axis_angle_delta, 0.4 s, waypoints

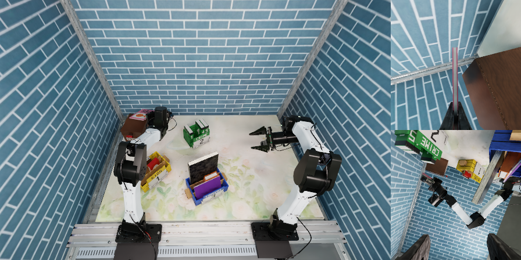R 341 -224 255, 12 93 -35, -94 0 -34, 64. L 572 324 196, 76 58 -30, -31 -9 -95, 5. Camera -130 60 895, 65 -1 -76, -1 -100 1

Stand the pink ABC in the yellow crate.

right position: 0.0 0.0 0.0; gripper: 6.4
left position: -2.2 -0.9 3.3; rotation: -0.74 0.37 -0.57 14.4; gripper: 0.0
